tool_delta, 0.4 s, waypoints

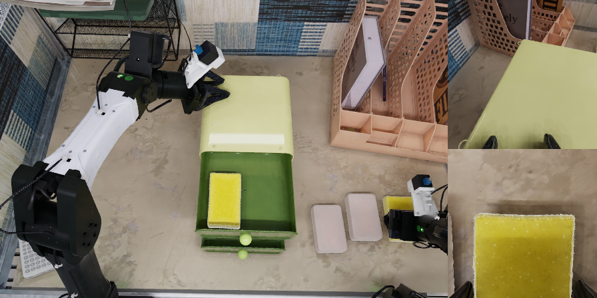R 437 836 200, -1 92 40, 100 3 -3, 82. L -13 619 444, 87 43 25, 28 -1 -96, 35. Camera 858, -1 90 43, 100 1 0

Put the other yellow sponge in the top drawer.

R508502502500506500483 L471502506500491490501
